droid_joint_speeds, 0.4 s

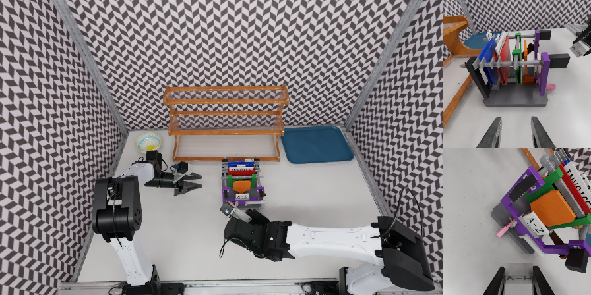R joints 73 90 57 -28 43 8, 215 -3 122, 75 14 -65, 57 -64 51, 29. L joints 3 109 67 -42 74 89, 351 163 121, 8 -96 -27, -99 -6 -8, 33. Camera -104 64 875, 64 1 -77, -1 -100 -2

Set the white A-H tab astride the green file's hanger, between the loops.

[-0.09, 0.01, -0.08, 0.53, 0.22, 0.23, 1.00, 0.00, 0.00, 0.00, 0.00, 0.00, 0.00, 0.64]
